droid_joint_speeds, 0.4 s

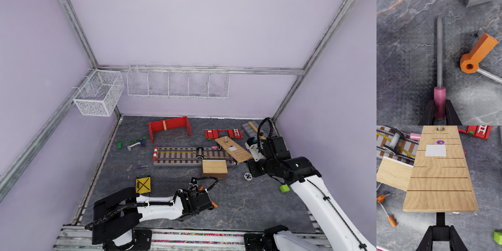R joints 16 67 69 -62 -2 -5, 268 -222 217, 46 17 -87, 35 -94 0, 20. L joints -70 95 47 -26 -23 -54, 170 34 18, 44 -9 -89, -22 -98 0, 13. Camera -51 50 859, 64 1 -77, 3 -100 1

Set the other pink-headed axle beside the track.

[0.00, 0.00, 0.00, 0.00, 0.00, 0.00, 1.00, 0.00, 0.00, 0.01, 0.00, 0.00, 0.00, 1.00]
